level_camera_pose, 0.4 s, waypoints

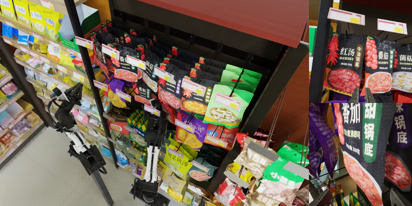R -39 1121 898, -46 2 89, 89 2 46, 77. L -373 807 774, 52 -50 69, 77 -8 -63, 9. Camera 2273, 0 77 63, 100 0 0
R490780475454502589589502546077 L407702444552450569577492437009

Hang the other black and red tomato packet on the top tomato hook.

R484779482455501589589501545078 L407702444552450569577492437010
